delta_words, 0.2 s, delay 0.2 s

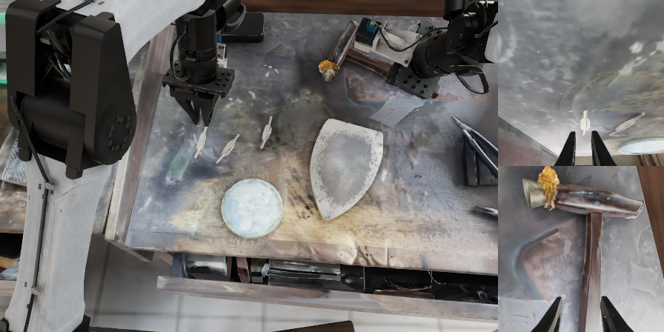R 238 516 415, -16 86 48, 44 -38 81, 38. L -104 536 337, -9 95 -32, 97 1 -25, 17. Camera 570, -4 91 41, 100 4 0

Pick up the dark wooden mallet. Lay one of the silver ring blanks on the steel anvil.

R left 6 up 5 away 18 tipaway 3 cw 2 tipright 1 close 1 L close 1
